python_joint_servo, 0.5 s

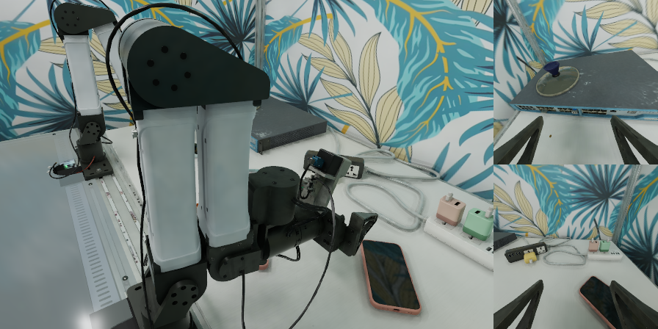R joints -8 91 1 88 -10 -2, 324 -325 116, 100 2 -7, 2 -100 1, 93. L joints -9 91 18 59 -20 7, 382 301 99, 95 19 -25, 14 -97 -20, 93. Camera -59 -598 432, 48 74 -48, 84 -54 0
right.servo_j([-0.147, 1.591, 0.010, 1.535, -0.171, -0.026])
right.gripper.move(0.093)
left.servo_j([-0.164, 1.594, 0.309, 1.032, -0.346, 0.116])
left.gripper.move(0.093)

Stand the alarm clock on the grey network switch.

left.servo_j([-0.233, 1.442, 0.349, 0.741, -0.277, 0.287])
